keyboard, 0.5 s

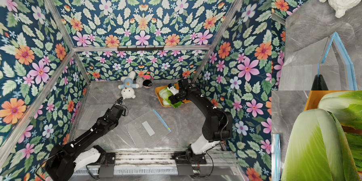R 288 736 517, -21 89 40, 86 -3 51, 68. L -187 730 412, -26 59 76, 82 55 -15, 2. Camera 890, -1 77 64, 100 1 0

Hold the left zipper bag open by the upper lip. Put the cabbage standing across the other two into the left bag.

R> a51 r4 s30 k4 q7 j5 x5 L> w1 x2
